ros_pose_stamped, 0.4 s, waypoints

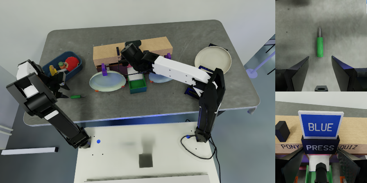R 388 27 206, 79 10 -61, 13 -99 0, 66. L 264 416 63, 2 -37 -93, -100 -4 0, 48. Camera -150 31 819, 47 -1 -88, -5 -100 -1
right_pose: {position: {x: 0.3878, y: 0.0270, z: 0.2060}, orientation: {x: -0.894, y: -0.059, z: -0.443, w: 0.027}}
right_gripper: {position: 0.0660}
left_pose: {position: {x: 0.2642, y: 0.4160, z: 0.0630}, orientation: {x: 0.708, y: -0.681, z: 0.138, w: 0.130}}
left_gripper: {position: 0.0476}

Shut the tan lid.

right_pose: {position: {x: 0.3839, y: 0.0277, z: 0.1879}, orientation: {x: -0.905, y: -0.062, z: -0.420, w: 0.029}}
right_gripper: {position: 0.0618}
left_pose: {position: {x: 0.2645, y: 0.4163, z: 0.0632}, orientation: {x: 0.708, y: -0.681, z: 0.138, w: 0.129}}
left_gripper: {position: 0.0483}
